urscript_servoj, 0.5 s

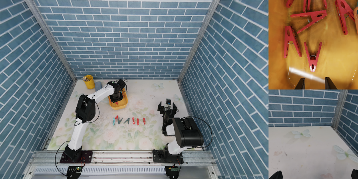R joints 1 89 10 71 13 -4, 359 -341 128, 97 -22 -13, -20 -97 11, 92. L joints -31 134 116 -64 -10 -54, 429 78 59, 20 7 -98, 39 -92 1, 29. Camera -127 -67 879, 64 -1 -77, 0 -100 1
servoj([0.0176, 1.5485, 0.1749, 1.2426, 0.2260, -0.0745]) # right
rq_move(0) # right
servoj([-0.5437, 2.3403, 2.0250, -1.1249, -0.1665, -0.9371]) # left
rq_move(176) # left

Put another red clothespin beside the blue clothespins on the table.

servoj([-0.5311, 2.3772, 1.9748, -1.0358, -0.1615, -0.9157]) # left
rq_move(173) # left
